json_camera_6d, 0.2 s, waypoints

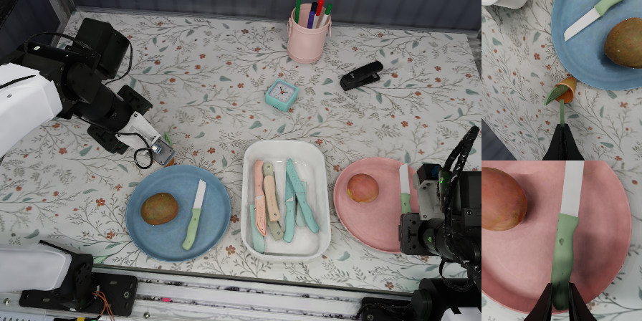R 312 126 681, 1 7 100, 100 3 -1, 18. L -175 -45 677, 27 28 92, -62 78 -6, 4. Camera 703, 0 -50 -87
{"right": {"position": [0.312, 0.126, 0.681], "rotation": [0.029, -0.997, 0.066, 1.000, 0.028, -0.008], "gripper": 0.018}, "left": {"position": [-0.175, -0.045, 0.677], "rotation": [0.737, 0.556, -0.385, -0.620, 0.783, -0.055], "gripper": 0.004}}

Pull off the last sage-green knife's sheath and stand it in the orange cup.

{"right": {"position": [0.317, 0.135, 0.699], "rotation": [0.029, -0.998, 0.060, 1.000, 0.028, -0.008], "gripper": 0.000}, "left": {"position": [-0.167, -0.046, 0.677], "rotation": [0.725, 0.571, -0.384, -0.635, 0.771, -0.051], "gripper": 0.000}}
